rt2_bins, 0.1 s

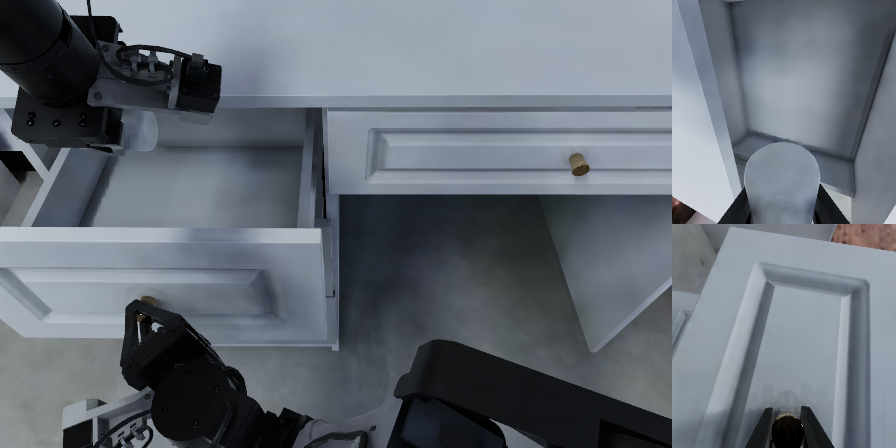R 268 221 -134, 74 66 -12, -1 18 98, 21. L 383 223 26, 39 2 -92, -92 0 -39, 40. Camera 48 14 321, 60 1 -80, 1 -100 0

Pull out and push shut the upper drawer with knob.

0 125 128 128 128 128 128 255 128 128 128 128 128 128 254
